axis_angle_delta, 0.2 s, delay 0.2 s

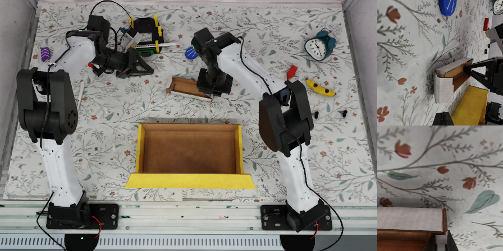R 381 -71 21, -6 1 -100, -22 -98 0, 8. L 440 130 67, 1 -83 -55, -11 -55 83, 0. Camera -6 11 867, 31 -1 -95, 1 -100 1

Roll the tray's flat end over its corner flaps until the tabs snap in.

right rotation: -0.56 0.80 -0.23 0.1; gripper: 0.1
left position: -0.6 -0.5 -2.5; rotation: -0.01 0.16 -0.99 2.6
